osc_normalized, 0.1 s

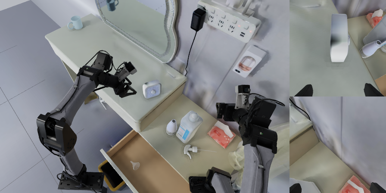R 275 -350 299, 81 3 -58, 1 -100 -3, 92. L 382 78 265, 20 -74 -65, -90 -39 17, 69. Camera -117 -2 932, 56 2 -83, 3 -100 0

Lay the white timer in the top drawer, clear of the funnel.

[0.000, 0.000, 0.000, 0.000, 0.000, 0.000, -1.00, 0.003, -0.002, -0.001, -0.007, -0.005, 0.000, -0.47]
